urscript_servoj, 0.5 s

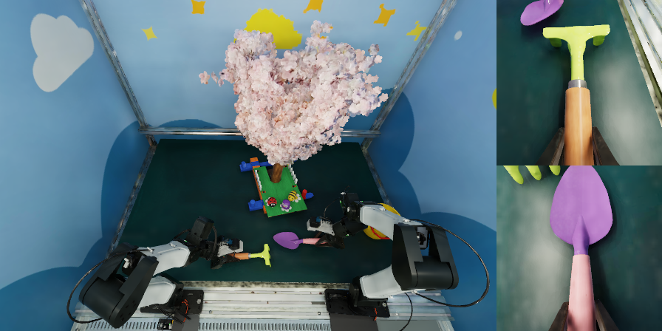R joints 3 87 40 -49 -36 -83, 198 -209 32, -7 59 -81, 98 -10 -15, 22. L joints -26 75 13 4 47 48, 143 98 19, 1 -81 -58, -100 -2 1, 22. Camera -126 62 870, 64 0 -77, 1 -100 1
servoj([0.0605, 1.5122, 0.7025, -0.8550, -0.6321, -1.4566]) # right
rq_move(193) # right
servoj([-0.4461, 1.3014, 0.2264, 0.0688, 0.8224, 0.8302]) # left
rq_move(193) # left

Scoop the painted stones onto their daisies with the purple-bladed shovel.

servoj([0.1031, 1.6531, 0.7261, -0.6281, -0.8368, -1.5009]) # right
rq_move(255) # right
servoj([-0.4597, 1.3196, 0.2234, 0.0930, 0.8403, 0.8427]) # left
rq_move(255) # left
